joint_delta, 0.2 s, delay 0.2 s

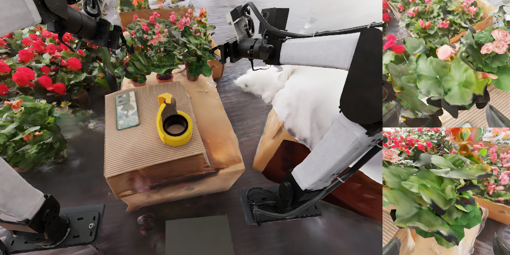R joints 4 100 69 5 -30 -14, 496 -189 456, 74 56 -37, 60 -80 0, 91. L joints -12 103 95 -35 9 8, 491 180 490, 69 -29 -66, -40 -92 -1, 90. Camera -77 -1 790, 57 -11 -82, -11 -99 5

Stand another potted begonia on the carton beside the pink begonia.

R500500500500500500501 L504477487496513501501
